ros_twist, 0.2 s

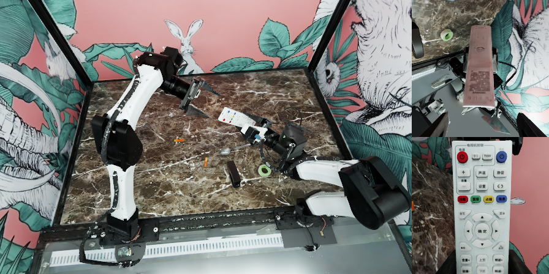R 304 -117 192, 71 70 -1, 53 -52 67, 48. L 320 -6 275, -32 -85 -42, 53 -53 66, 72. Camera -155 38 853, 52 -3 -85, -8 -100 -2

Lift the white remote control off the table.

right_twist: {linear: {x: 0.002, y: 0.001, z: 0.001}, angular: {x: 0.00, y: 0.00, z: 0.00}}
right_gripper: {position: 0.006}
left_twist: {linear: {x: 0.002, y: -0.001, z: 0.002}, angular: {x: 0.00, y: 0.00, z: 0.00}}
left_gripper: {position: 0.072}
